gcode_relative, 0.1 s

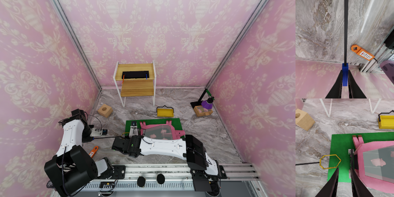R 190 154 115, 65 9 -75, 5 -100 -8, 29. L 175 443 109, -2 16 -99, -99 -15 0, 14. Camera -51 64 797, 63 0 -77, 0 -100 0

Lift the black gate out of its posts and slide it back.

T1 G91 G1 X0.0 Y-0.4 Z0.2 A0.1 B0.0 C0.2 S29.0
T2 G91 G1 X0.0 Y0.0 Z0.0 A0.0 B0.0 C0.0 S0.0
